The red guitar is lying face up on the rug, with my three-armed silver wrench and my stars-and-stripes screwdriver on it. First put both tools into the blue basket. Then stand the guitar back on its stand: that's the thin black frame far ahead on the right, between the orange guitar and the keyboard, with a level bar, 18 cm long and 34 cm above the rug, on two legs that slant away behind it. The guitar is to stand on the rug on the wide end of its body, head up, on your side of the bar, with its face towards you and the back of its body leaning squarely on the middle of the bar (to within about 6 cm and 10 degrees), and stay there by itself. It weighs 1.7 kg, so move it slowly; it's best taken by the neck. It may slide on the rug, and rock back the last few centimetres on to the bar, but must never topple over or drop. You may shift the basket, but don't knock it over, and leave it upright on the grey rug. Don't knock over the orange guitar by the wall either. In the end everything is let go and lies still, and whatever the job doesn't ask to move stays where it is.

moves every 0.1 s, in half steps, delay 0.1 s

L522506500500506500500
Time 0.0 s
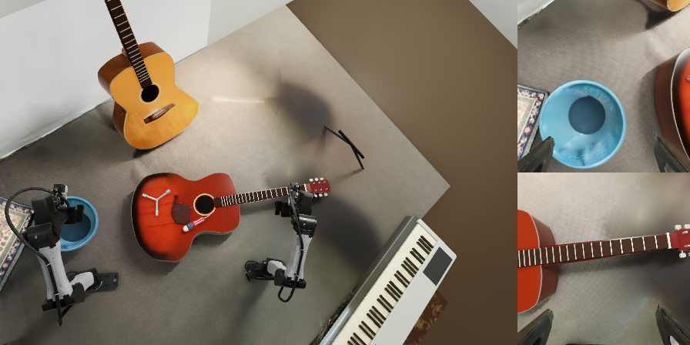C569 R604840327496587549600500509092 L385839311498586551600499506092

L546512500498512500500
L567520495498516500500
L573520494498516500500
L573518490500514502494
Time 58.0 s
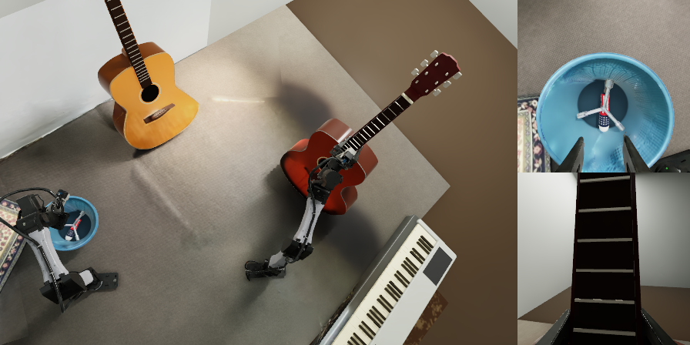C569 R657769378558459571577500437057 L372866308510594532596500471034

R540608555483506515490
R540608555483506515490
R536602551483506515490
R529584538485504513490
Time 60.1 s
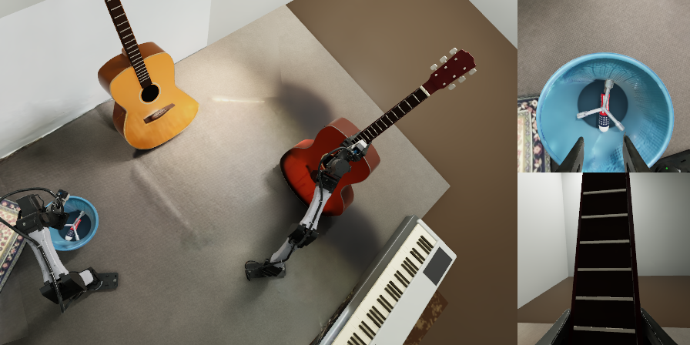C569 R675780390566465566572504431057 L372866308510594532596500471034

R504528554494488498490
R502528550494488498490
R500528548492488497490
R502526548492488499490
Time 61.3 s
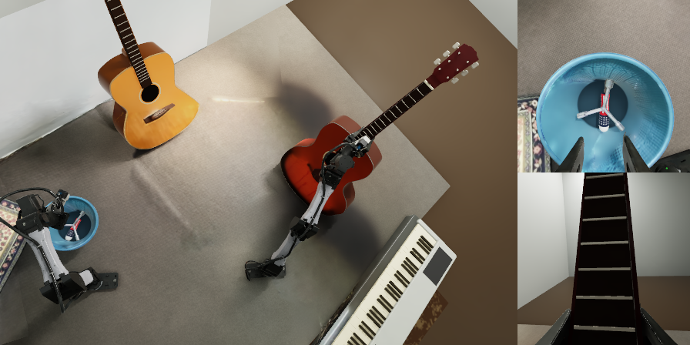C569 R679781395565464567573504432057 L372866308510594532596500471034

R492524527492492499490
R494524524492494499490
R494524520492496501490
R497524518494498502490
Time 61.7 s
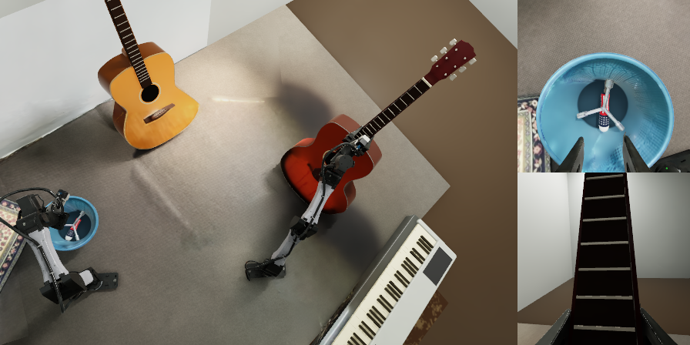C569 R678781396563464569575504434057 L372866308510594532596500471034

R499524516494498502490
R499524516494498502490
R499524516494498502490
R499524516494498502490
R499522516494500502490
R499522514494500502490
R499522514494500502490
R499522514494500502490
R499522514494500502536
R501522512494500502536
R503520512494500502527
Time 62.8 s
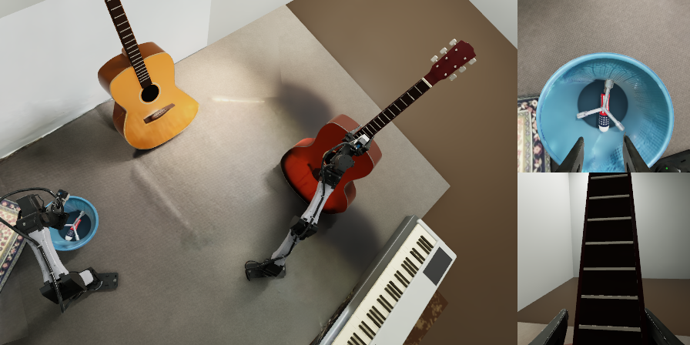C569 R676782398561464571576502435090 L372866308510594532596500471034

R514514501
R514512499
R514512499
R514512499
R497514482
R481516464
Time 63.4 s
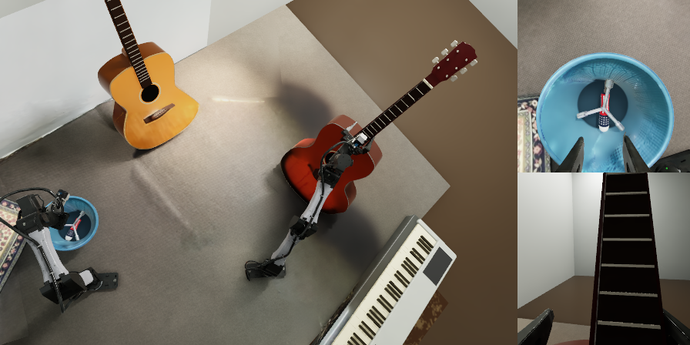C569 R676784399561465571576500435091 L372866308510594532596500471034

R460502443
R453492432506502504500
R462476443508502503500
R463464439510502501500
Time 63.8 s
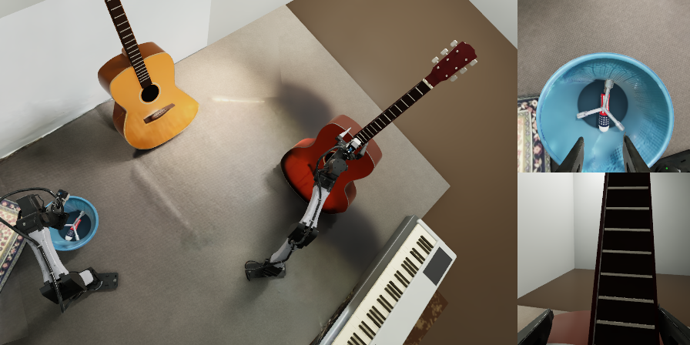C569 R671791394561470573576498435092 L372866308510594532596500471034

R459454437514502499500
R457450432514502499500
R463440439516504499500
R473432436518506497500
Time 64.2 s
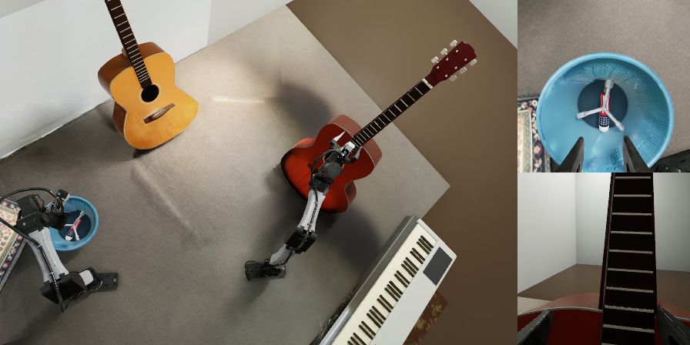C569 R666795391561473575577498436092 L372866308510594532596500471034

R477430434518506497500
R488430429518508497500
R494424425520510498500
R492422425520510496500
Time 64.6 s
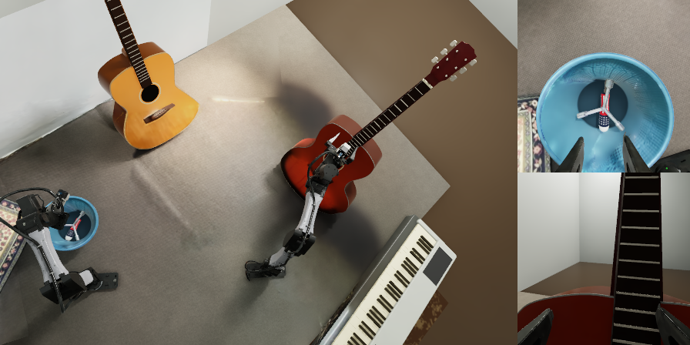C569 R662796390559473576579497438092 L372866308510594532596500471034

R492424427520510498500
R494426427520512498500
R497428432520512498500
R501428436518512497500
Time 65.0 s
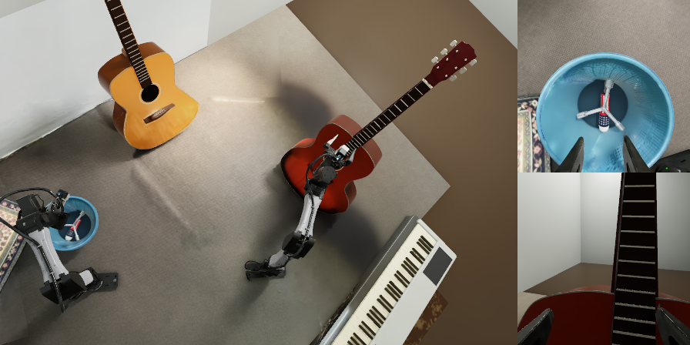C569 R660795388558473577579498439092 L372866308510594532596500471034

R507430438518512497500
R509430441518512497500
R509430441518512497500
R507430440518512497500
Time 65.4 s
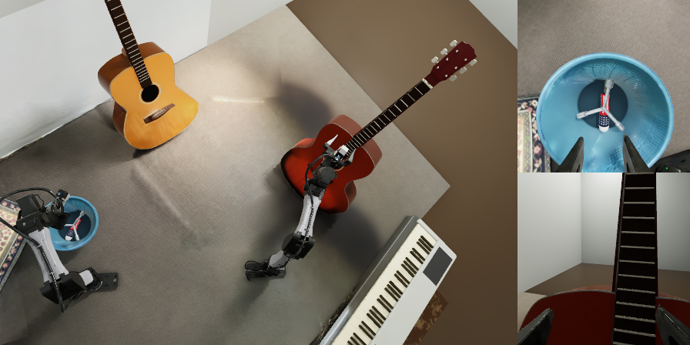C569 R659793386558471576579498439092 L372866308510594532596500471034

R508436445516512497500
R509458461512510499500
R509486485504506500500
R510506501
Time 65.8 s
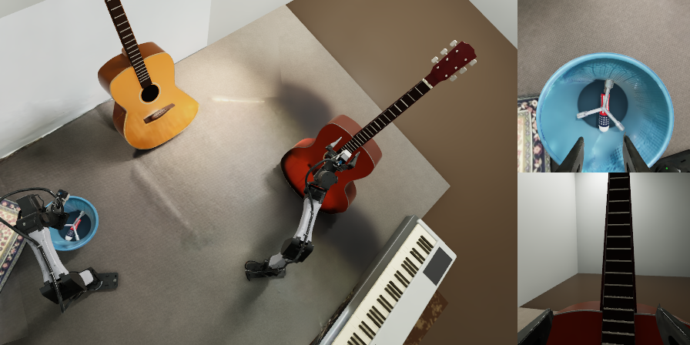C569 R659785380561465571577502436092 L372866308510594532596500471034

R508508505
R506508506
R506508506
R506508506
R504506506
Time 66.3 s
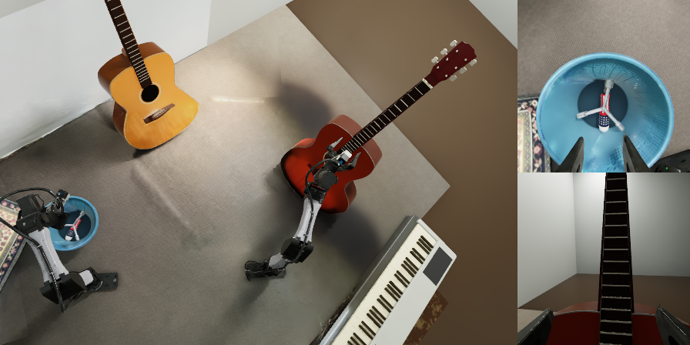C569 R659785380561465571576502435092 L372866308510594532596500471034

R504506506
R502504506
R502504506
hold
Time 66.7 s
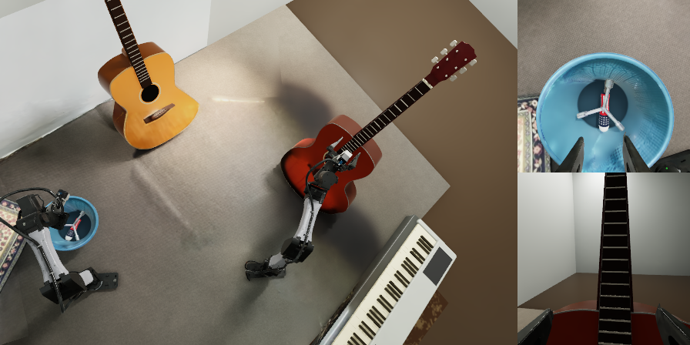C569 R660786380561466571576502435092 L372866308510594532596500471034

hold
R498494498
R498494498
R498494498
R498494498
R498494498
R500494498
R500494498
R498496498
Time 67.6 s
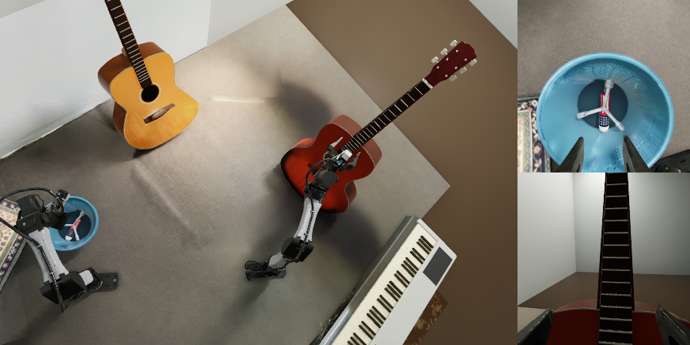C569 R660786380561466571576502435092 L372866308510594532596500471034

hold
hold
hold
hold
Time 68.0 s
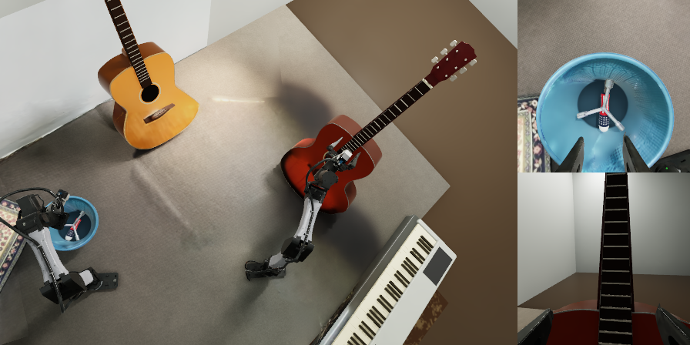C569 R660786380561466571576502435092 L372866308510594532596500471034

hold
hold
hold
hold
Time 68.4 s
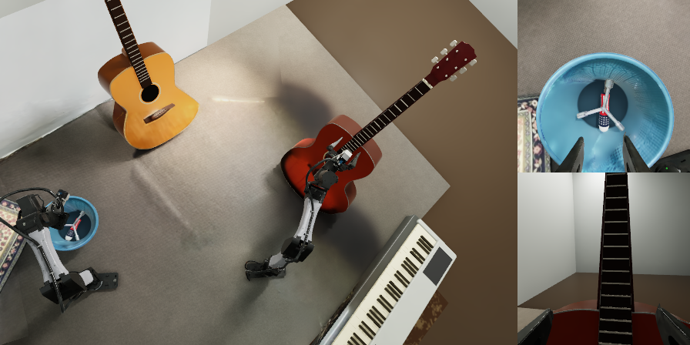C569 R660786380561466571576502435092 L372866308510594532596500471034

done
